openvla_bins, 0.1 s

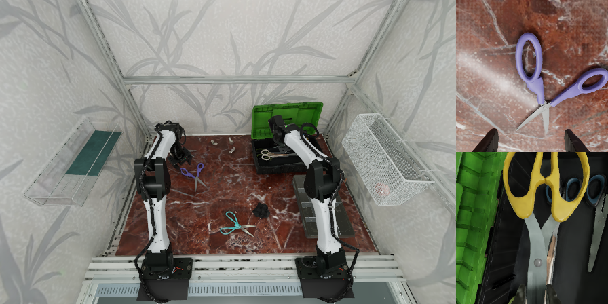R 307 -37 988, 42 13 90, 28 92 -27, 15. L -224 75 962, 13 65 74, 73 -57 38, 53. Camera 879, -1 -63 -77

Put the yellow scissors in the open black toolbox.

128 141 142 118 127 126 0 128 128 128 128 128 128 147
